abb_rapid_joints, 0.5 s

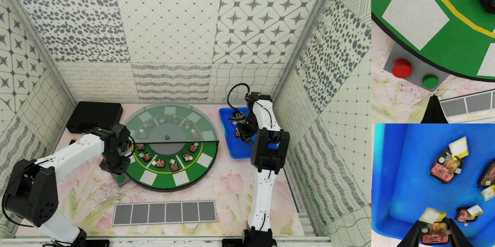R joints -8 138 128 -79 0 -37, 465 -371 63, -2 0 -100, 48 -88 -1, 36. L joints -21 95 68 -63 0 -6, 270 201 82, -2 0 -100, -27 -96 0, 0. Camera -110 -61 874, 63 -1 -77, -1 -100 1
T_ROB_R: MoveAbsJ [-7.9,138.2,127.9,-79.4,-0.3,-36.8], vmax, fine, tool0;
T_ROB_R: g_MoveTo 36.5;
T_ROB_L: MoveAbsJ [-21.5,95.1,68.5,-63.4,0.0,-5.8], vmax, fine, tool0;
T_ROB_L: g_MoveTo 0.0;

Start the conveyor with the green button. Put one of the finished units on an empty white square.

T_ROB_R: MoveAbsJ [-7.9,137.9,131.1,-83.1,-0.6,-36.7], vmax, fine, tool0;
T_ROB_R: g_MoveTo 20.1;
T_ROB_L: MoveAbsJ [-21.2,94.2,68.3,-63.5,-0.6,-5.9], vmax, fine, tool0;
